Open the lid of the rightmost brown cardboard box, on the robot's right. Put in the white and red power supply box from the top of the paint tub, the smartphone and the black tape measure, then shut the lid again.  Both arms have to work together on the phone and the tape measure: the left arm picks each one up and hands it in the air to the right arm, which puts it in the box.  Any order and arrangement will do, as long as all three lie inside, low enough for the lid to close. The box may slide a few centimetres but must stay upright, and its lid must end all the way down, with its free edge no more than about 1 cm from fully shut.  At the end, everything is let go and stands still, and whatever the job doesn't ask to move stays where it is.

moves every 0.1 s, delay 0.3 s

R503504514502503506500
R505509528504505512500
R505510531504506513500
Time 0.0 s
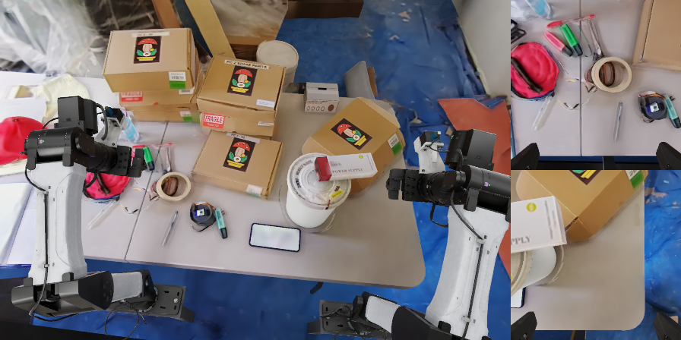C559 R593655331506588548600498491095 L421659348504591542599501489095

R505512538505506517500
R504511540507507519500
R504508534507506517500
R505509536508506518500
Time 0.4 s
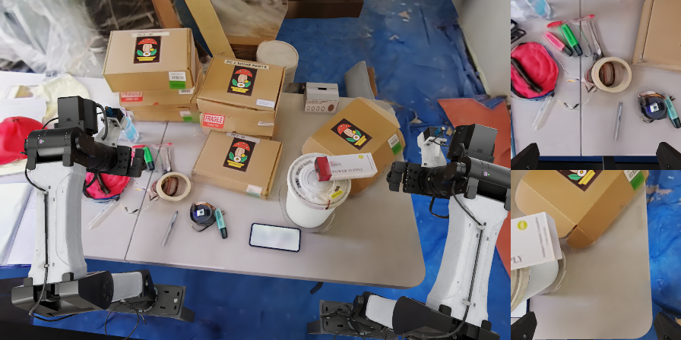C559 R595658337502588548599506486095 L421659348504591542599501489095

R506510538508507520500
R505509531507505518500
R507512534507506520500
R508512535508506521500
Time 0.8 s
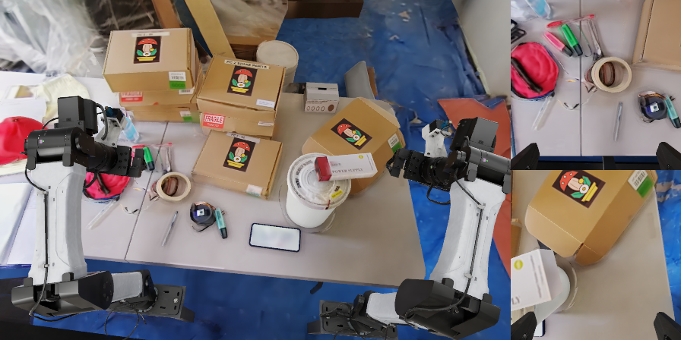C559 R598662347493585553595521479095 L421659348504591542599501489095

R506508529507505517500
R509512530507505519500
R511513531508505522500
R509510525507504518500
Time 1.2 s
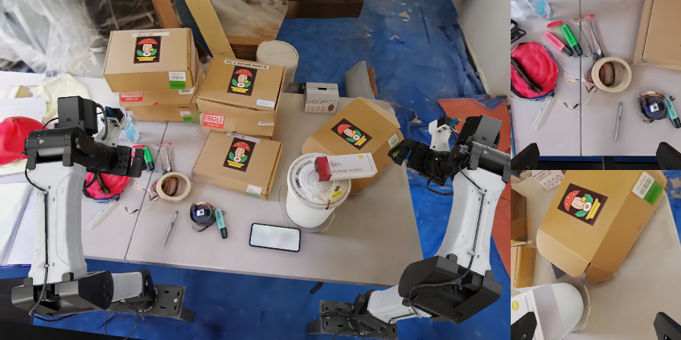C559 R603666357483580558589538473095 L421659348504591542599501489095

R512515526506504520500
R512516527507504521500
R510511522507503518500
R513517521507503519500
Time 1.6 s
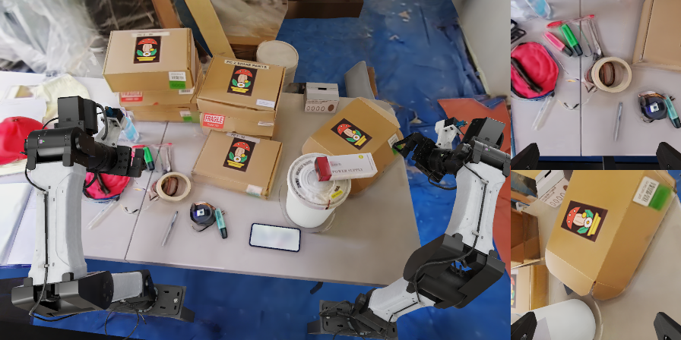C559 R607671364475574563579553469095 L421659348504591542599501489095

R514519520507503521500
R511516518507502518500
R514523516506503520500
R513525514507502521500
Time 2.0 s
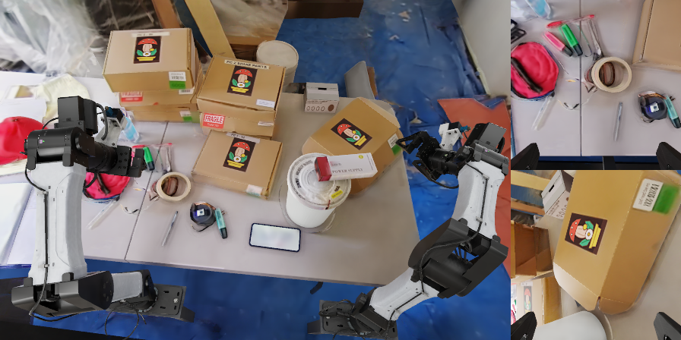C559 R612677370467566567568566467095 L421659348504591542599501489095

R512520512508502518500
R513526509507502519500
R513527507508501520500
R511523507508500518500
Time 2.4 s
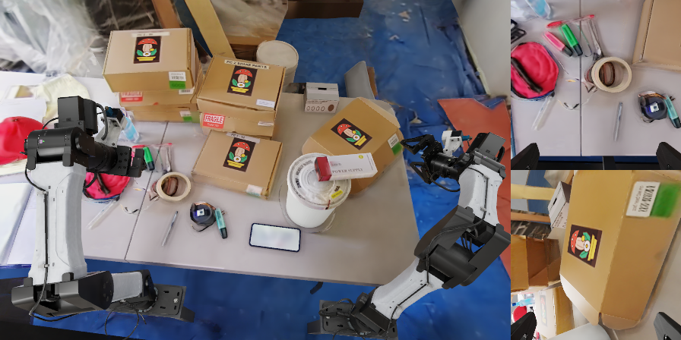C559 R618686375461558571553578467095 L421659348504591542599501489095

R511528502508501520500
R509528499508500520500
R506521499508500517500
R502520503507499514500
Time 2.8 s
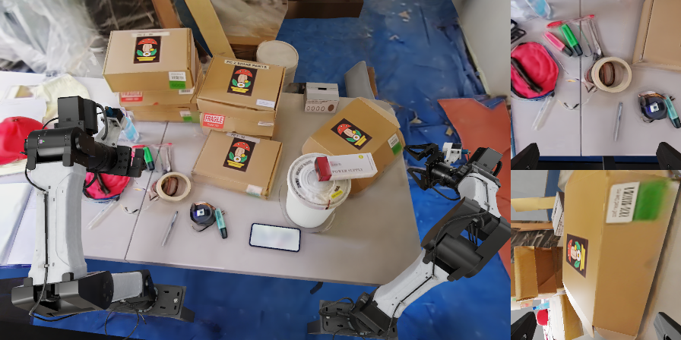C559 R623696376455548575538587468095 L421659348504591542599501489095

R495516506507498510500
R493515507506498508500
R493512505505498507500
R493511505504498506500
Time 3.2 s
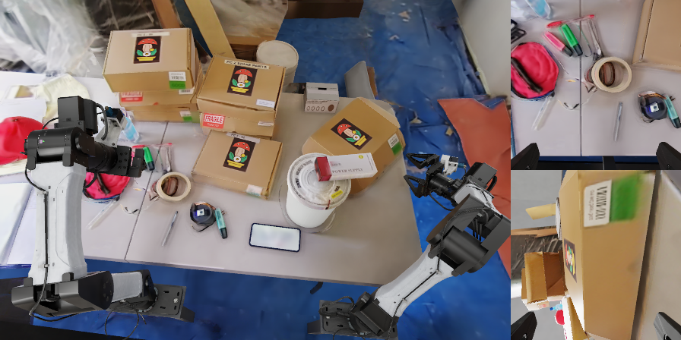C559 R626705376451538578524592470095 L421659348504591542599501489095

R492509505504497505500
R491509505503497505500
R490511504502497505500
R490510503502497505500
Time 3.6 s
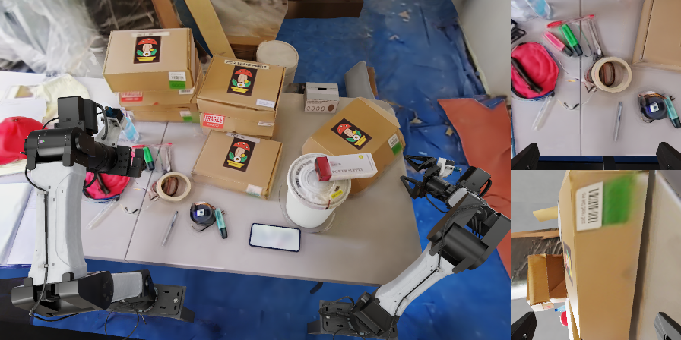C559 R627709377451534580521594473095 L421659348504591542599501489095

R490510502502497505500
R491511502502497505500
R491509501501497504500
R491507501501497504500
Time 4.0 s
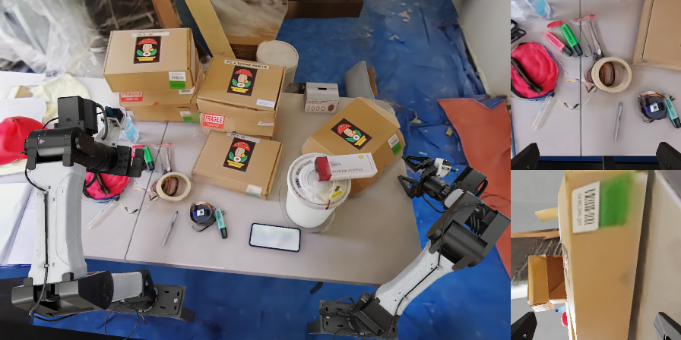C559 R626711378451532581519595474095 L421659348504591542599501489095

R491505500501497504500
R492504500501497504500
R492504499501497504500
R492504499500497504500
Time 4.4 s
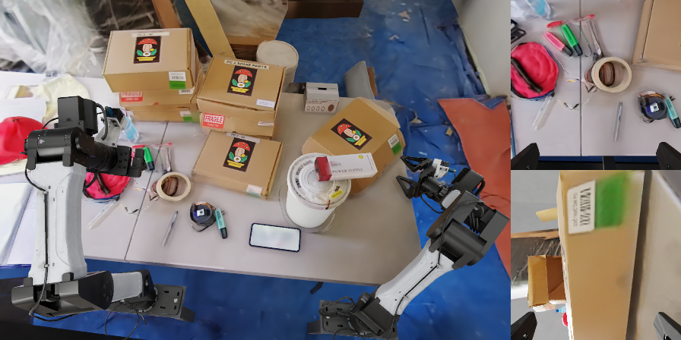C559 R626712379450531581519595475095 L421659348504591542599501489095

R493504499500497503500
R495503499
R497501499
hold
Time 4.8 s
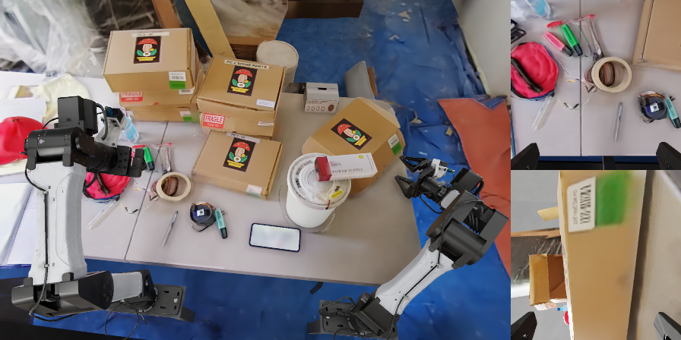C559 R625713379449530581517595475095 L421659348504591542599501489095

hold
hold
hold
hold
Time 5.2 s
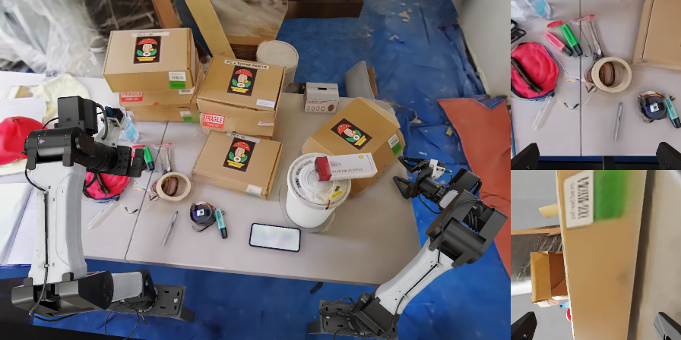C559 R623713379447529580516596475095 L421659348504591542599501489095

hold
R494505506501502499500
R486510512501504499500
R481509518500505500500
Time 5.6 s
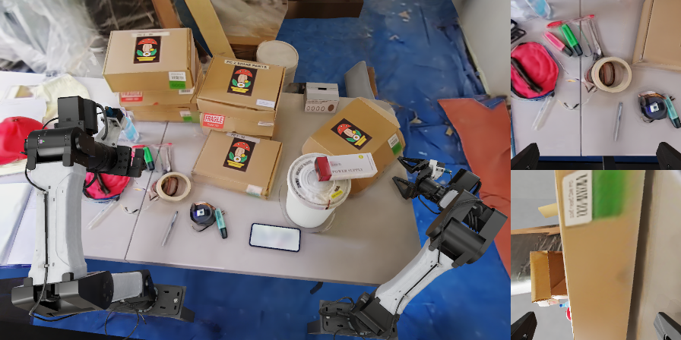C559 R623714378447529579516596475095 L421659348504591542599501489095

R483504525500505499500
R492497527502505497500
R497498524501506497500
R500501519500506498500
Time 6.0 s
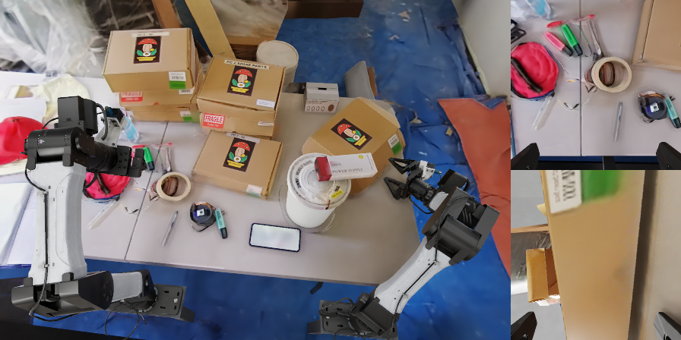C559 R616717381446529579514596475095 L421659348504591542599501489095

R501501516500506499500
R504500512500505499500
R507499509500505498500
R508499506500505498500
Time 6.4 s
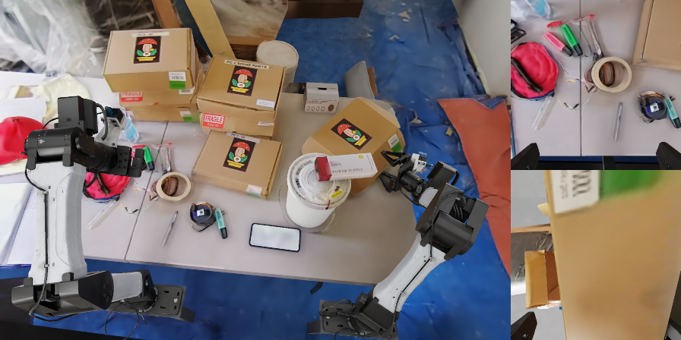C559 R612716386446528579515596476095 L421659348504591542599501489095

R508499506500504498500
R510484503502505498500
R511470501502506499500
R512450499504507499500
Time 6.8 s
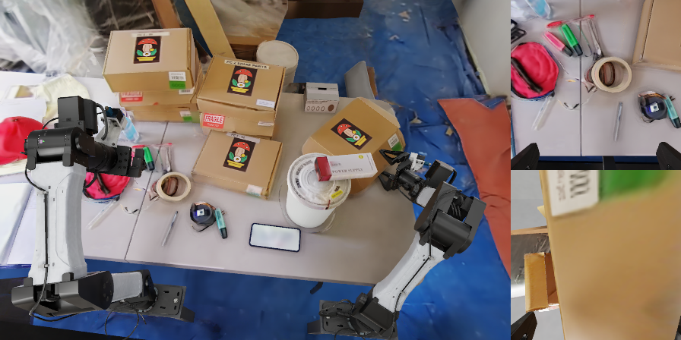C559 R611716388447529580514596475095 L421659348504591542599501489095

R511432497505508499500
R509417497507508500500
R507415498507509501500
R501420502505509502500
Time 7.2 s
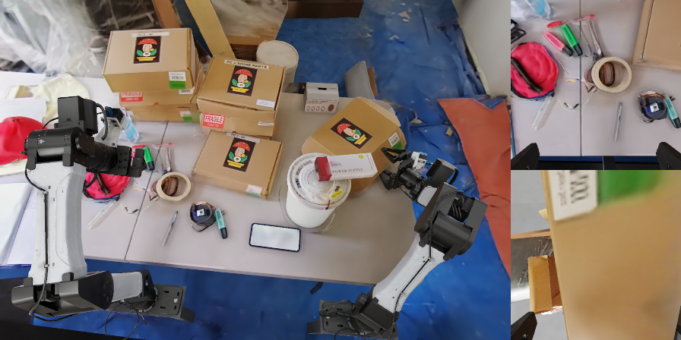C559 R612712388449528581512596475095 L421659348504591542599501489095

R498424506504509503500
R493424513504510503500
R488420519505509502500
R482421525506510502500
